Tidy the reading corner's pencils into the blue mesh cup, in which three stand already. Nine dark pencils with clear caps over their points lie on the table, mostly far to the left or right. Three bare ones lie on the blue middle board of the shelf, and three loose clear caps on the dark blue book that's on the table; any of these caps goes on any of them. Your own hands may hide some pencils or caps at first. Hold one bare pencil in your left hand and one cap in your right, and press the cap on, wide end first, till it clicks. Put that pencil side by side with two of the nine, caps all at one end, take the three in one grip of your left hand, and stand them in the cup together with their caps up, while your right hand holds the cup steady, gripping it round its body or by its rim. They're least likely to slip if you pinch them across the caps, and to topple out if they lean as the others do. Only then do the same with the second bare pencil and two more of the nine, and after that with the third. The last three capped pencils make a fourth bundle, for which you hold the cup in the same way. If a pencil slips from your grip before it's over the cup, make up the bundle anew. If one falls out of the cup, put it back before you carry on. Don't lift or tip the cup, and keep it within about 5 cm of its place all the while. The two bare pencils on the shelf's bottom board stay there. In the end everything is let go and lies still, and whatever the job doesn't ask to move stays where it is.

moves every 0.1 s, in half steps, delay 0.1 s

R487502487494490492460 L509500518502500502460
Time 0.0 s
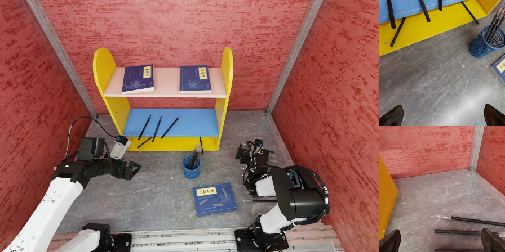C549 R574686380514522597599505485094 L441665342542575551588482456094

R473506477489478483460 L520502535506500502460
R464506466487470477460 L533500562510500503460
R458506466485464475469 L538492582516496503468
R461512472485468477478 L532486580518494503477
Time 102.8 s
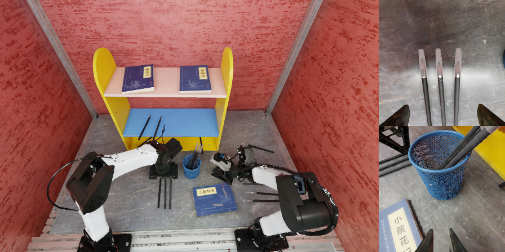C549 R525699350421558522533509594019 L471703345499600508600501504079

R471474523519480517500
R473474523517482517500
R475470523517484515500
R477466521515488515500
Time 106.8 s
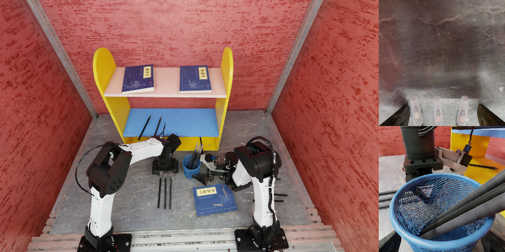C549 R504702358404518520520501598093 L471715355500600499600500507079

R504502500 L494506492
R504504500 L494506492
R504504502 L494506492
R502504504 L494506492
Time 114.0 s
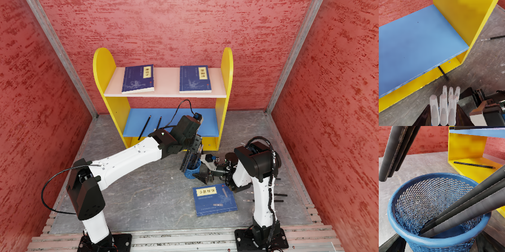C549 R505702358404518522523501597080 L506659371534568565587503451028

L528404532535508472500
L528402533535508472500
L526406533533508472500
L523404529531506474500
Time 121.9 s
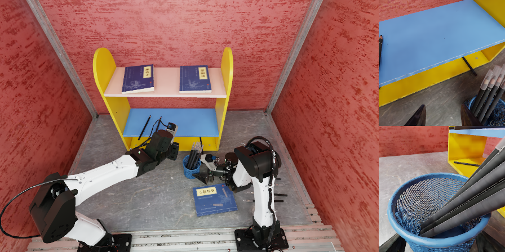C549 R505702358404518522523501597080 L481668371527559576594502466041

L427496526482482501500
L429498522482482501500
L437500519484484501500
L443502517484486501500
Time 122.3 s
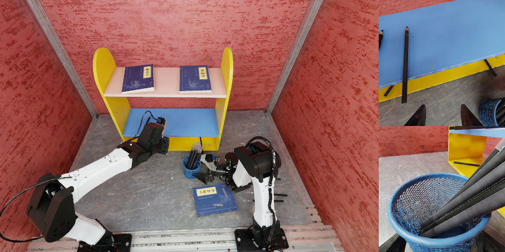C549 R505702358404518522523501597080 L470668375519564574597501474041

L451502516486488499500
L467504512488492499500
L473506511488492499500
L478506509490494501500
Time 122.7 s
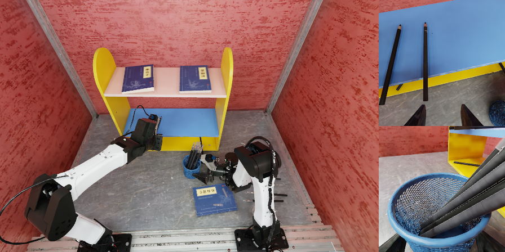C549 R505702358404518522523501597080 L462667378513568572598501481041

L477506511490494501500
L479510511490494501500
L479510511490494499500
L479510511490494499500
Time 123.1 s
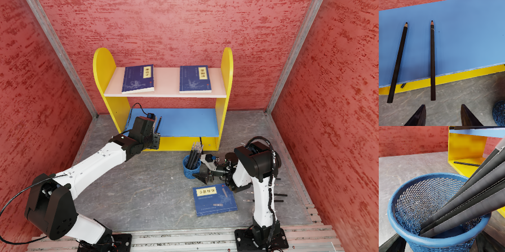C549 R505702358404518522523501597080 L458667378511570571599501484041

L479508513492494502500
L487506511492494502500
L494506508494496500500
L494506506494498500500
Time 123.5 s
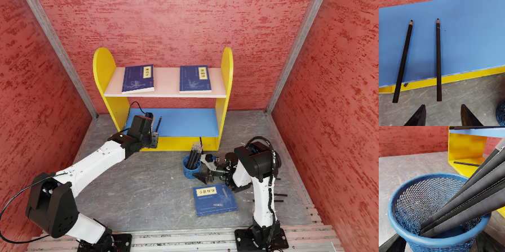C549 R505702358404518522523501597080 L456668379509571570599501485041

L494506506494498500500
L494506506494498500500
L496506506
L496504504
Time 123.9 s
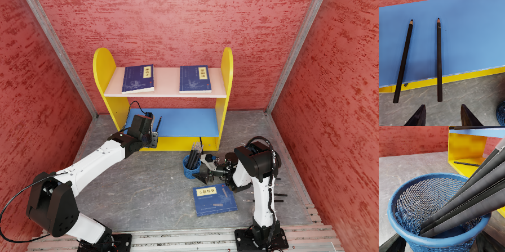C549 R505702358404518522523501597080 L456668380509572569599501486041

L498504502
hold
hold
hold
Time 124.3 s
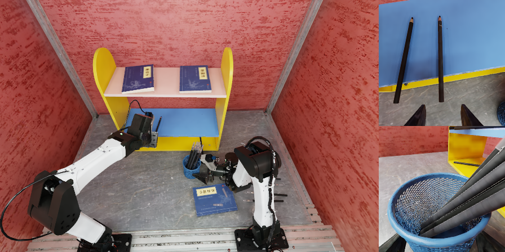C549 R505702358404518522523501597080 L455669380509573568599501486041

hold
hold
R500500500500500500514 L500498502502498500481
R500500500500500500514 L500498502502498500481
R500500500500500500509 L500498500500498500490
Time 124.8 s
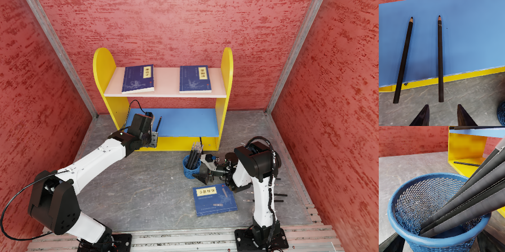C549 R505702358404518522523501597088 L455669380509573568599501486028

hold
hold
hold
R520496495 L501510518
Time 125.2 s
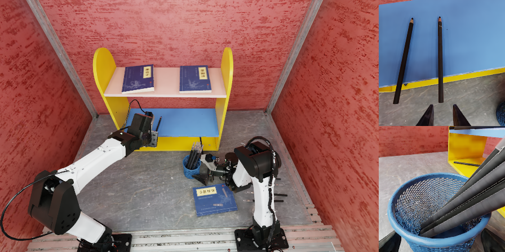C549 R505702358404518522523501597093 L455668380509573568599500486023

R541492490 L502520536
R553490487492504492500 L503532558
R555480489489510483500 L502534570
R547476488485514475500 L505526562506500498500
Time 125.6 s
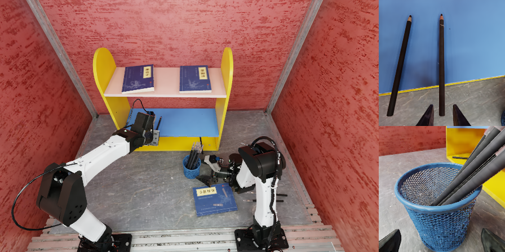C549 R510703357405521524525505597093 L455673385507575566599501488023

R547492484476518469500 L508518546508504496500
R551516479464526462500 L509514528508506496500
R555532473458530460500 L507516518508506498500
R552538469456532458500 L505514512506504498500
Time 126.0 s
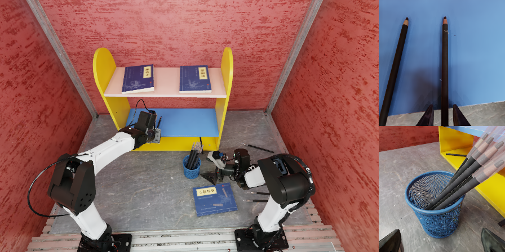C549 R516696356410533529533507594093 L456678392506574567599501490023

R548540468454532456500 L504516504
R544538466454532456500 L502518498
R542528468458532456500 L500520496
R540518470462532458500 L498522494
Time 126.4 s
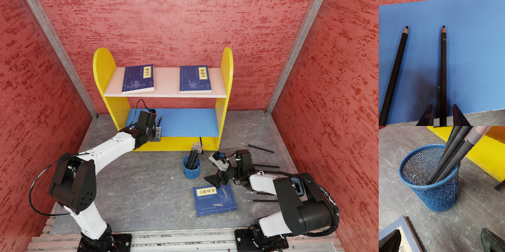C549 R522699352421552533546515587093 L456677393507572569599500490023

R542512470462534458500 L498522492
R542512468462534458500 L500518494
R542508468462536456500 L500512496
R544506468464536456500 L498512494
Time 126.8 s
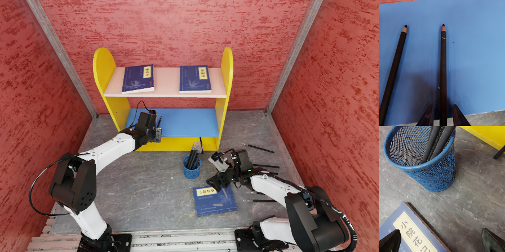C549 R526700346439573530562520576093 L456678394507571570599500489023

R546504466466536456500 L496512494
R548502466466536458500 L496512492
R548500464468536458500 L496512492
R548496464468536458500 L496512492494500502500
